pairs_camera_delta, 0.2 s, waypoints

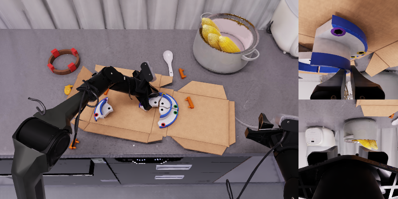R 335 56 565, 17 -56 81, -98 -16 9, 44. L 23 -24 781, 70 17 69, -30 -81 50, 7. Camera 711, 0 -52 -85

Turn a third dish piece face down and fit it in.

R: rotation rx=+0.1 ry=+0.1 rz=-0.1 grip=-1 | L: position x=+1 y=+2 z=+1 rotation rx=-0.4 ry=-0.1 rz=-0.5 grip=-7
